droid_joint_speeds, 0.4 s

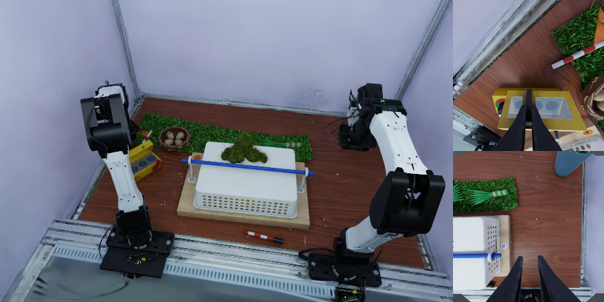R joints 2 74 76 -66 0 2, 292 -294 225, 43 0 -90, 0 -100 0, 26. L joints 24 103 78 -63 -3 -29, 302 447 94, 3 5 -100, 80 -60 -1, 10. Camera -440 -13 882, 70 9 -71, 15 -99 1

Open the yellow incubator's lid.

[0.00, 0.00, 0.00, 0.00, 0.00, 0.00, 0.72, 0.03, 0.08, 0.09, -0.08, 0.02, 0.02, 0.92]
